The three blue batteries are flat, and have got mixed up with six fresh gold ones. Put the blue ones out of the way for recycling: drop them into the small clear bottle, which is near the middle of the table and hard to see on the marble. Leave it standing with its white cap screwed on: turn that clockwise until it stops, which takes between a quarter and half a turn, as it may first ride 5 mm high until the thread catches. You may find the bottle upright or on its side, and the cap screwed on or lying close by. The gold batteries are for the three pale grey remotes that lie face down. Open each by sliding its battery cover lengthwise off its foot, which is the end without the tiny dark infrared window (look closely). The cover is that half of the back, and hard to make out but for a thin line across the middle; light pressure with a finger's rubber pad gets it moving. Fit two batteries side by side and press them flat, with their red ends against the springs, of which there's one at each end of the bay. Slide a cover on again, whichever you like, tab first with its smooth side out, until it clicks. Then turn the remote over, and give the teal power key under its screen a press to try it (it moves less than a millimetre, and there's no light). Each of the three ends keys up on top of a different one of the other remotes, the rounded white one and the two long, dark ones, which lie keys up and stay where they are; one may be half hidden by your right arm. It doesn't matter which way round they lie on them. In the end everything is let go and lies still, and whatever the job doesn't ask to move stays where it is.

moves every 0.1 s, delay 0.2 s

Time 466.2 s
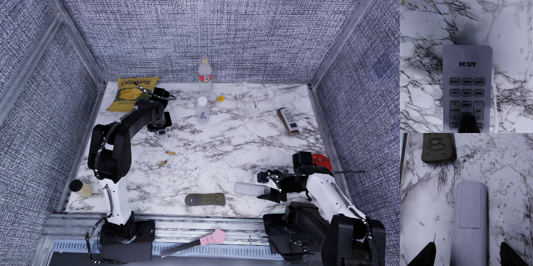C559 R553709309429570511512497599063 L451710382491595530596500527000

L497523477489500501500
L496528472486500501500
L496533466483500501500
L495538460480500501500
L495544455477500501500
L495549449474500502500
L494554443471500502500
L493558439469500502500
L492562435467500502500
L492561435467500502500
L492561436467500502500
L493561435467501502500
L493561435467501502500
L493561436468500502500
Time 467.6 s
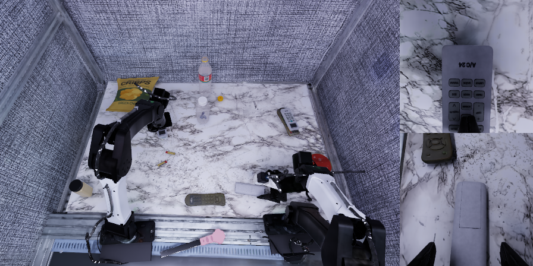C559 R553709309429570511512497599063 L451710382491595530596501527000

L493560436468500502500
L493560436468500502500
L493560437468500502500
R499506501 L493555441470500502500
R499512501499501500500 L493551446473500502500
R499519501 L494545452476500502500
R499524499 L495539458479500502500
R499523499 L495532465483500501500
R499519500 L496526472486500501500
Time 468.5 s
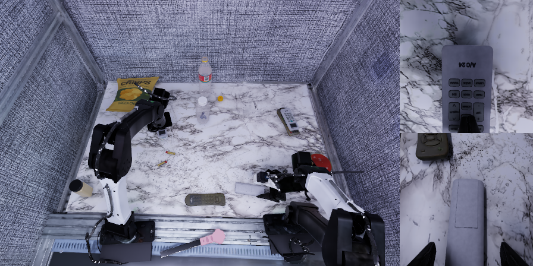C559 R553713310429570511513498599063 L451710382491595530596501527000

R498513500 L497520478489500500500
R498508500 L498513485493500500500
R498505498 L498507492496500500500
R498504495 L499501497499500500500
R498504493 L499488497
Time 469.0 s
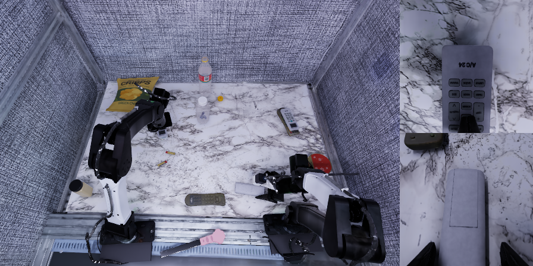C559 R553717311430570512514496599063 L451710382491595530596501527000

R498504492497500500500 L499476498500500500500
R498503494 L499469498
R499502497 L499465497
L498472494
L498478493
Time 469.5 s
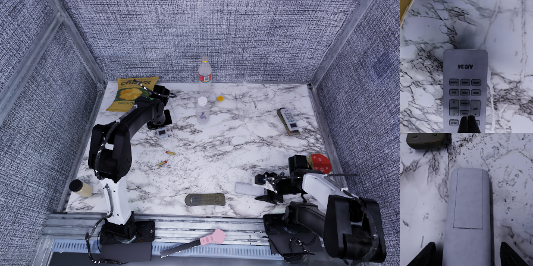C559 R553718310429570511514499599063 L451706383491595530596501527000

L498483493
L498483495
L499483497
L499483498
L499484499
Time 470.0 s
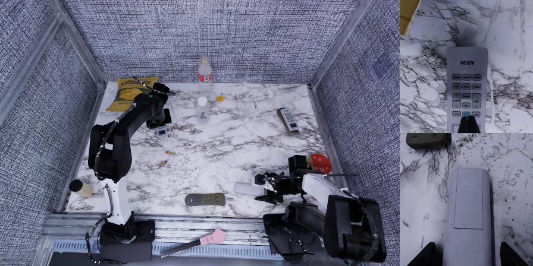C559 R553718310429570511514499599063 L451704381490596528596502527000

L499488500
L499494500
hold
L500503499
L500503500
